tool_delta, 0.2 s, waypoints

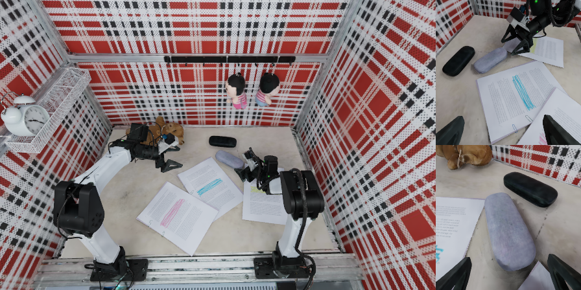R 135 843 554, -60 42 68, 74 -1 67, 86. L -162 691 495, 84 51 19, 23 -3 -97, 88. Camera 899, 1 78 63, 100 -1 0

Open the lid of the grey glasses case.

R500500500500500500501 L500500500500500500501
